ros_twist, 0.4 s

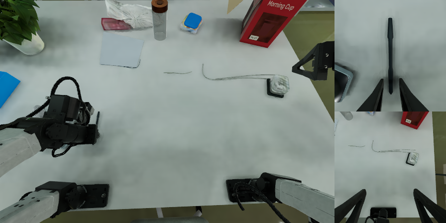R 277 -351 317, 51 -1 -86, 1 -100 2, 94. L 210 294 20, 20 0 -98, 0 -100 0, 31. Camera 67 10 559, 40 -3 -91, -3 -100 1

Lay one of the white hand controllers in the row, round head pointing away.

right_twist: {linear: {x: 0.000, y: 0.000, z: 0.000}, angular: {x: 0.00, y: 0.00, z: 0.00}}
right_gripper: {position: 0.094}
left_twist: {linear: {x: -0.016, y: 0.038, z: 0.173}, angular: {x: -0.17, y: 0.05, z: 0.35}}
left_gripper: {position: 0.032}
